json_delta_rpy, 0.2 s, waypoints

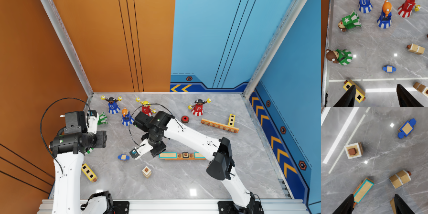R 226 105 147, 0 18 -98, 80 58 11, 62. L 239 335 242, 55 -1 -84, -1 -100 0, 61. Camera -122 63 883, 64 0 -77, 0 -100 0

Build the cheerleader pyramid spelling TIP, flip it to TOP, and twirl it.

{"right": {"position": {"x": -34.2, "y": 13.9, "z": -4.7}, "rotation": {"roll": -3.4, "pitch": -3.2, "yaw": 6.9}, "grip": 0.67}, "left": {"position": {"x": 8.0, "y": 1.3, "z": 3.7}, "rotation": {"roll": 0.3, "pitch": -1.6, "yaw": 0.5}, "grip": 0.66}}
